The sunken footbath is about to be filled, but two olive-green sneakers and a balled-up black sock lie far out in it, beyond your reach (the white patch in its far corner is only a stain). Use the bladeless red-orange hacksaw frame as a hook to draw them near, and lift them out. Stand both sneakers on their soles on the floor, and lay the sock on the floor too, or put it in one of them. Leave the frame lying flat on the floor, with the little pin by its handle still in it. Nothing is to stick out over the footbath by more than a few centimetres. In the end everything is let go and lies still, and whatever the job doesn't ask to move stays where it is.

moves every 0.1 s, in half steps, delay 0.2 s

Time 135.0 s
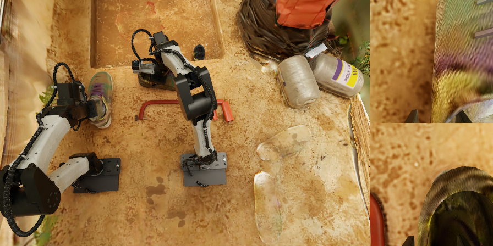C575 R464696347456590494502508600069 L400695314484590540597507522036

R517368506499510498511 L500348500
R540416504492522495506 L501402485493500498500
R558464505484534491500 L504462471486500497500
R576500518483546489500 L504502466481500496500
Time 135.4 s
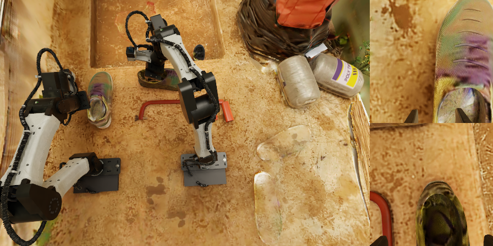C575 R464675351453588501506502600090 L399674318483587546597506523036

R580508535487554490500 L505504474486500497500
R582508545493556488500 L503498486491500499500
R582510550495558487500 L503496492
R582516552495558487500 L502494495
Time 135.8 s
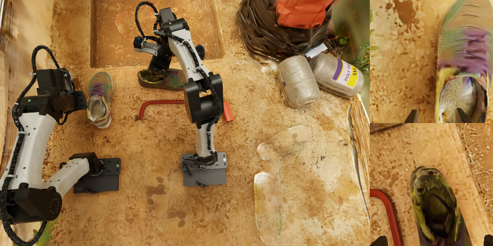C575 R473674354455589505527508596090 L399675315484589542597507523036

R582520556498558488500 L502494495
R582522562502558489500 L502494495
R581526565502560489500 L502494495
R581532565501560487500 L502494495
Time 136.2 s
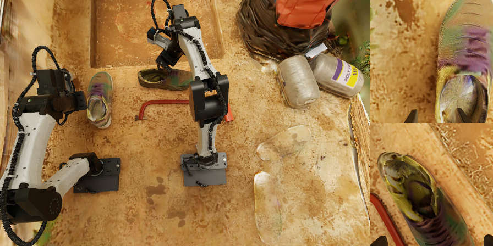C575 R485675362462591514555511583090 L399675315484590541597507523036

R582536567501560487500 L502494495
R583544569501560487500 L503492497
R586552572499562487500 L503492501
R587562574499562486500 L501494504
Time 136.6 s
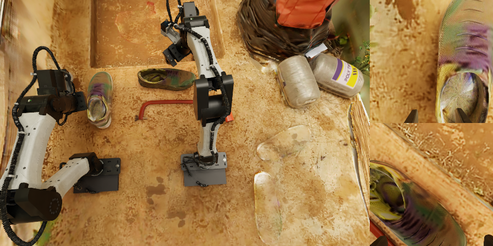C575 R493675368468592522574509567090 L400675314484590540597507523036

R587572575497562486500 L501498504
R587576580497562486500 L501496504
R588570584501562485500 L501496504
R569554567503546486500 L501496504
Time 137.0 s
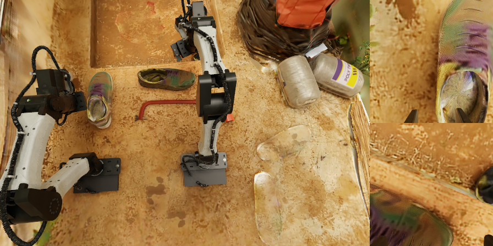C575 R504681375478594526590509543090 L400675313484590540597507523036

R565550563504544488500 L502496506
R563550557504540488500 L502496506
R564552561504540488500 L501498504
R558550548501532487500
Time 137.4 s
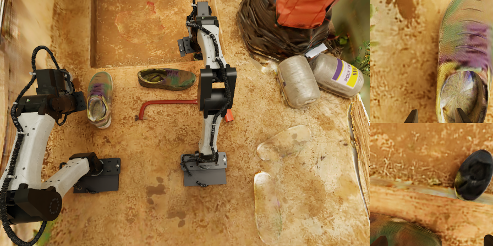C575 R510684381486594530597507524090 L400674314484590540597507523036

R554548545501528487500
R548544541502526489500
R548544541502524489500
R547546538500522489500
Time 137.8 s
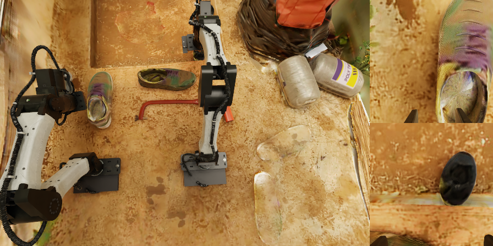C575 R515687385491595531599506511090 L400674314484590540597507523036

R547546538499520487500
R545546534499520487500
R544546530499520487500
R545548528498520488500
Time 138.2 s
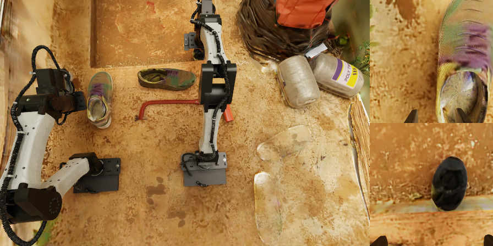C575 R517688388494594532600505504090 L399674314484590540597508523036

R540546525498516488500
R537542522498512488500
R534542517498508488500
R532540516498508488500
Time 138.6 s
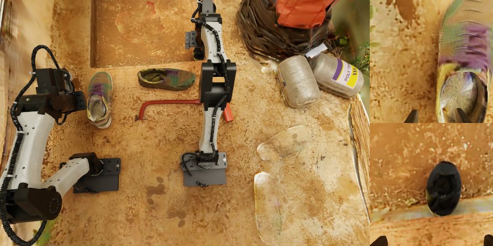C575 R519689390496594533600505499090 L399674314484590540597508523036

R532542516498508488500
R532542516498508488500
R531542514498506488500
R531542514498506490500
R531542514498506490500
R529542514498506490500
R529542514498506488500
R529542514498506490500
R529542514498506490500
R529542514498506490500
R529542514498506490500
R529542514498506490500
R527540513496506491500
R518530508497504493500
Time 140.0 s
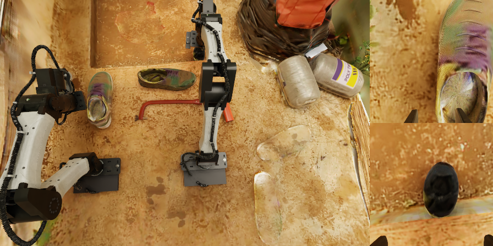C575 R521691391498595532600503497090 L399674314484590540597507523036

R508512505
R503496507
R501494508
R500494506
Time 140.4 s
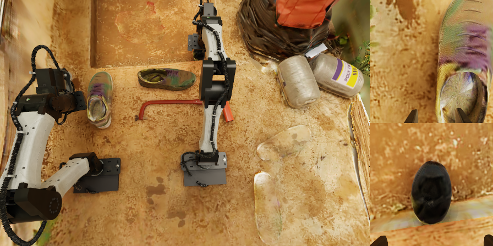C575 R523695391501595530600501496090 L399674314484590540597507523036

R500494506
R500494506
R500494506
R498522516504506499500
R497552525504510499500
R496556523502510499500
R499572520497510499500
R496572517497510499500
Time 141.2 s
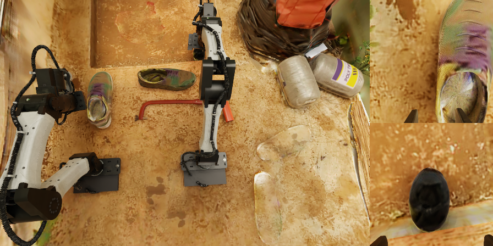C575 R524700394503595532600500492090 L399674314484590540597507523036

R495554515500508500500
R494550513
R494542511
R493544509
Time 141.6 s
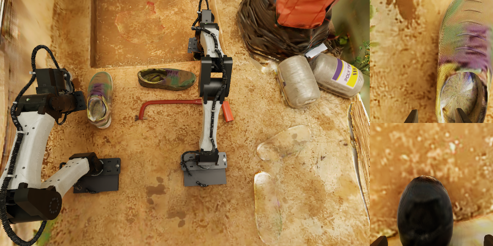C575 R525708396504595532599500488090 L399674314484590540597507523036

R493542503
R493544498
R494540496
R494536496
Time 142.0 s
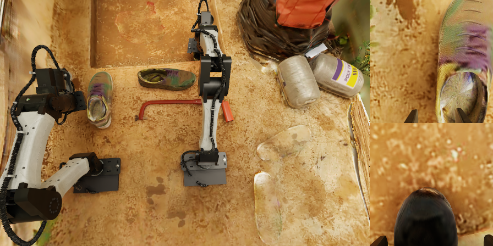C575 R525711398504594533599500487090 L399674314484590540597507523036

R494536496
R494538496
R493542494
R495540491
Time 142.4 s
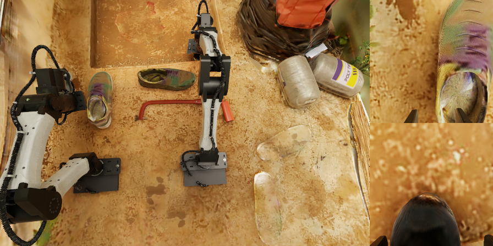C575 R525714399504594533599501487090 L399674314484590540597507523036

R495530491
R495522491
R495520491
R494520490
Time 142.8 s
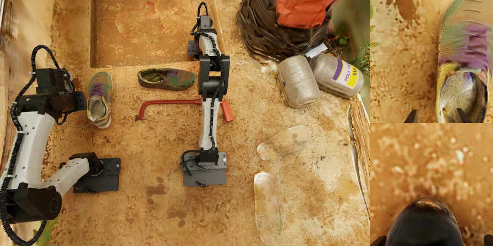C575 R525716400504594534599501487090 L399674314484590540597507523036

R494520490
R494518490
R494518490
R494518490
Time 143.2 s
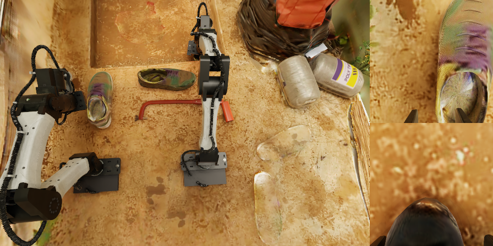C575 R525716400504594533599500487090 L399674314484590540597507523036

R494518490
R494518490
R494518490
R494516490
R495510493
R495502498
R497502497
hold
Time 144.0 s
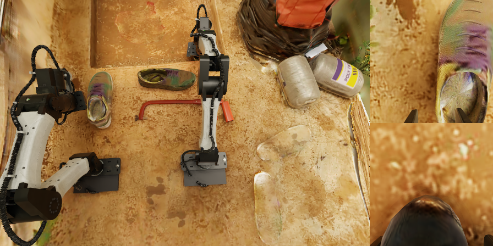C575 R524718399504595532599500487090 L399674314484590540597507523036

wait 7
R499500498498500501460
R499500498498500501460
R499500498498500501460
R499500498498500501471
R499498498498500501482
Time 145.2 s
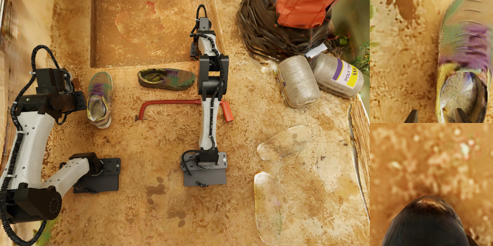C575 R524718399504595532599500487035 L399674314484590540597507523036

R499498498498500501493
R499498498498500501495
R501498497498500501495
R501498497498500501495
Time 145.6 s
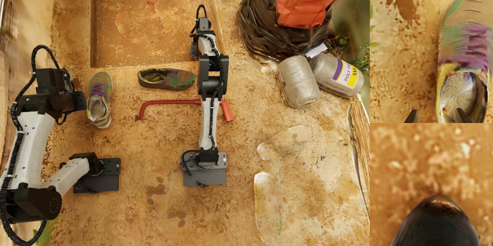C575 R524718398504595531599500487028 L399674314484590540597507523036

R499498498498500501505
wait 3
R500458511
R501418523
R502388523
R506372510
R519392456
R530410413
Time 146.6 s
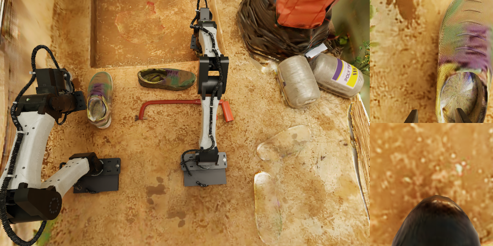C575 R524704404504594534599500487027 L399674314484590540597507523036

R538422393
R542402410509498501500
R544394442522498500500
R543414455526498501500
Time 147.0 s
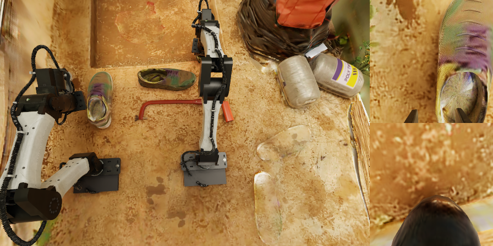C575 R527704386505598520599498487027 L399674314484590540597507523036

R542438458526496501500
R538454455523494499500
R541462456523494499500
R541462462526494501500
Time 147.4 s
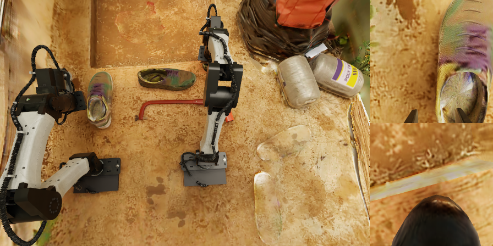C575 R533701373505598520599498485027 L399674314484590540597507523036

R538460472528494500500
R532470488528494500500
R522478502528494500500
R515484511528494500500
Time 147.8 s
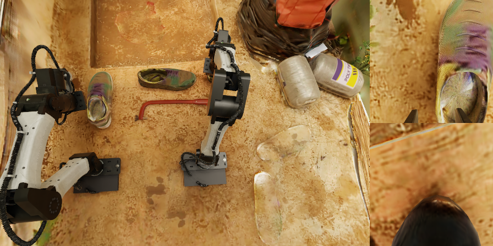C575 R539704361505598520599498485027 L399674314484590540597507523036

R512472519525494499500
R508466527527494498500
R508472527523496499500
R509478524523496499500
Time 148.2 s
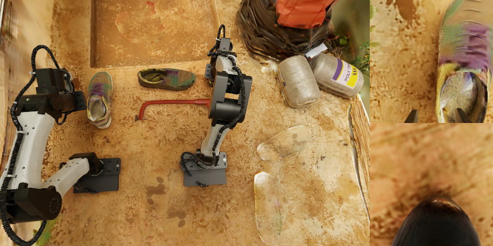C575 R539707360504598522599499486027 L399674314484590540597507523036

R509480524522496500500
R509484524521496498500
R509488524519498499500
R509494524519498499500
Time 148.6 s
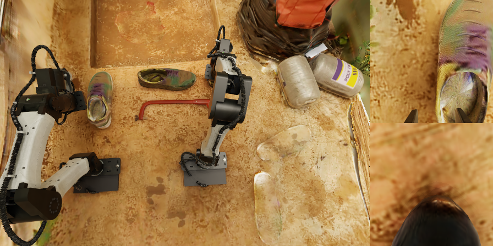C575 R539708360504597523599499487027 L399674314484590540597507523036

R508494525519498499500
R509494524519498499500
R509494524517498500500
R509494524517498500500
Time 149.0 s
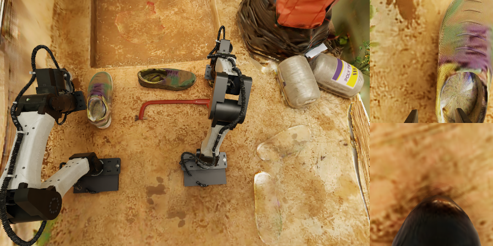C575 R539708360505597524599499487027 L399674314484590540597507523036

R509494524517498500500
R509494524517498500500
R509494524517498500500
R509494524517498500500
R509494524517498500500
R509494524517498500540
R509494524517498500540
R508492520515498501531
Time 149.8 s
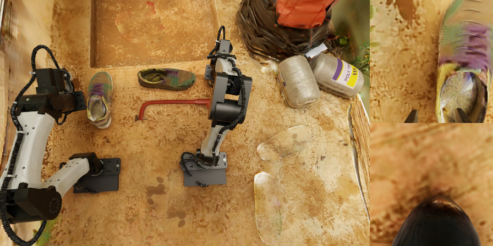C575 R540709360505597525599499486044 L399674314484590540597507523036

R507488517511498500510
R503486514508496499505
R500488511506496500500
R499488509506498500500
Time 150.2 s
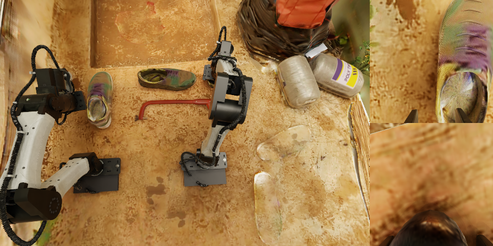C575 R541709362505596529599499486075 L399674314484590540597507523036

R500488506
R500490504
R500490504
R500490504
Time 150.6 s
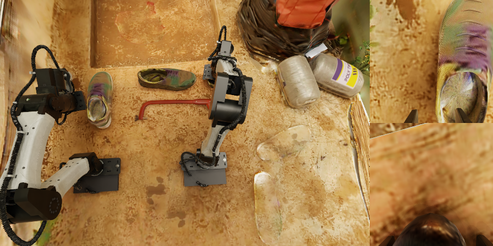C575 R541709362505595530599499487075 L399674314484590540597507523036

R500488504
R500488504
R500488504
R500488504
R500488504
R500488504
R500490504
R501490504
R501490502
R501490502
R501490502
R501490502
R501490502
R501490502
R501490502
R501490502
R501490502
R501490502
R501490502
R501488504
R501488504
R501490504
R502452499
R502416493
R502382489
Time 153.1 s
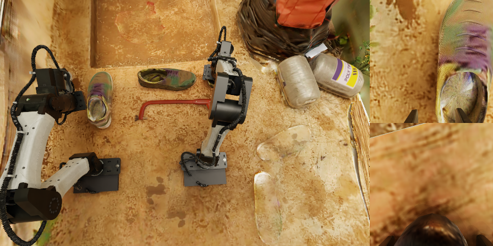C575 R540709362505595531599499487075 L399674314484590540597507523036

R501366487
R501368480
R500380468490500502500
R497426465486500503500
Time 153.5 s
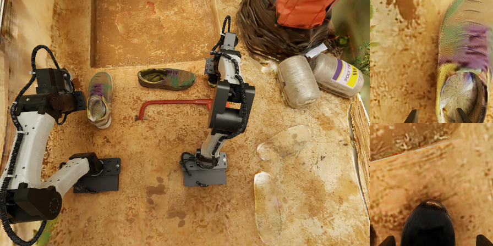C575 R541687364506593537599499487075 L399674314484590540597507523036

R498462467486500503500
R497490469486500503500
R497496475488500502500
R498492484492500501500
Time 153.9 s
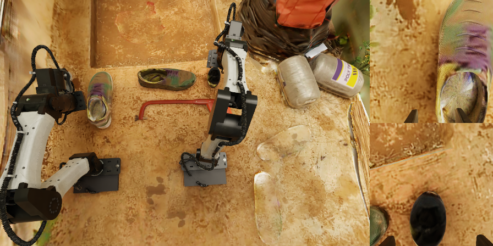C575 R541681361505594535599500487075 L399674314484590540597507523036

R498490490
R499490492
R499490492
R500490494
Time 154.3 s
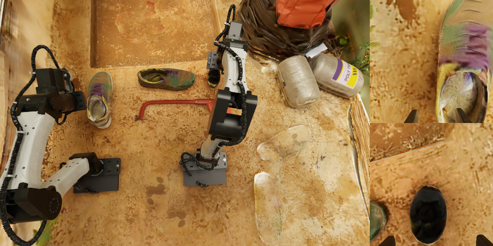C575 R541682360505594533599500487075 L399674314484590540597507523036

R500490494
R500490494
R500490494
R500490494
R500490496
R499492498
R499496498
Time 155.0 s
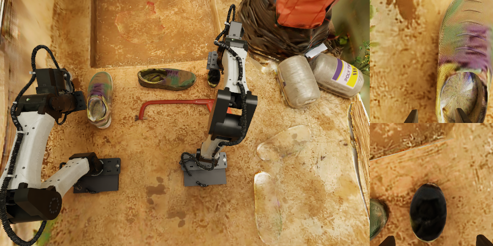C575 R541681360504595532599500487075 L399674314484590540597507523036

hold
hold
hold
hold
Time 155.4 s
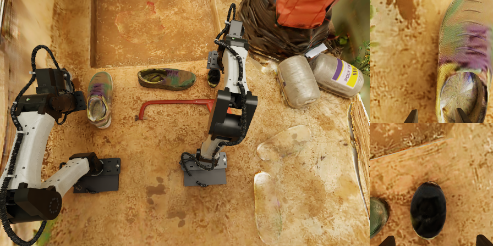C575 R541680359504595531599500487075 L399674314484590540597507523036

hold
hold
hold
hold
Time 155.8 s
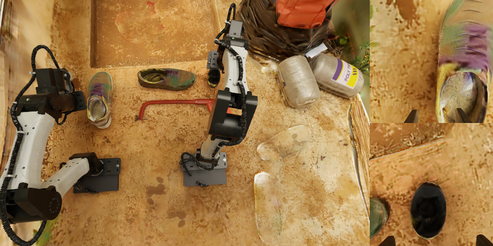C575 R541680359504595531599500487075 L399674314484590540597507523036

hold
hold
hold
hold
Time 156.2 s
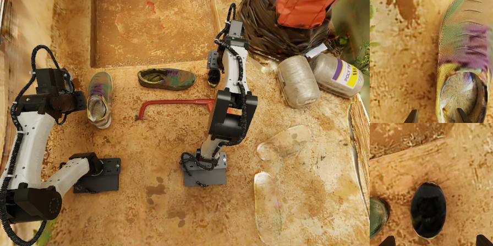C575 R541680359504595531599500487075 L399674314484590540597507523036

hold
hold
hold
hold
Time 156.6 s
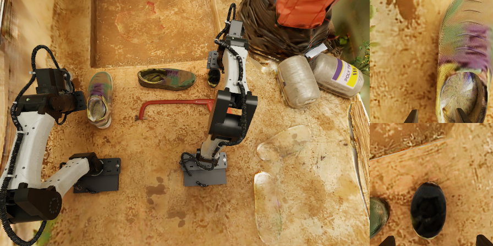C575 R541680359504595531599500487075 L399674314484590540597507523036

done
